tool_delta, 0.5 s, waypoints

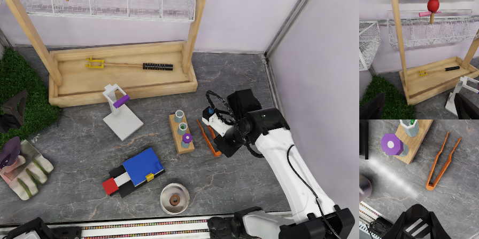R 215 705 257, -15 98 12, 72 2 70, 30. L -359 519 299, 19 17 97, 98 1 -19, 90. Camera 865, 10 90 43, 99 -11 0

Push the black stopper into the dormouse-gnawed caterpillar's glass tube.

R589492505489502533489 L500500500500500500501
